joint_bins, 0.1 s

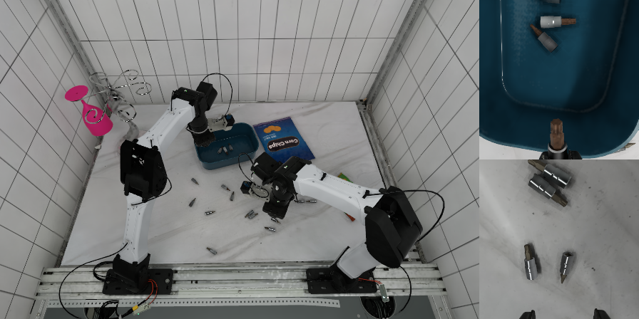R joints 44 87 63 -61 -1 -22, 194 -108 90, 5 7 -100, 91 -40 2, 35. L joints -22 130 125 -76 0 44, 440 120 119, 15 -6 -99, -91 -40 -11, 10. Camera -175 -3 909, 57 0 -82, 0 -100 -1

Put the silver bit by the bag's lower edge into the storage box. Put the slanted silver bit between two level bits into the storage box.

130 129 121 132 128 126 98 128 137 128 139 128 120 0
